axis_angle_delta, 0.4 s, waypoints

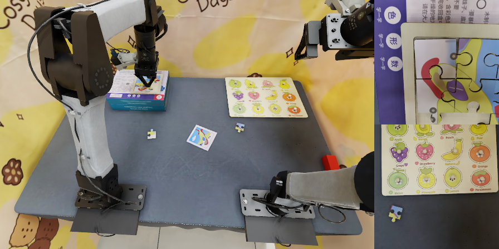R 270 -280 311, 47 1 -88, 2 -100 0, 92. L 383 172 121, -1 14 -99, 100 3 -1, 45. Camera -88 3 558, 54 4 -84, 5 -100 -1

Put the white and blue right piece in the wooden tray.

right position: 0.0 0.0 0.0
left position: -3.1 -7.9 -0.3; rotation: -0.07 0.06 -1.00 24.6; gripper: 4.6
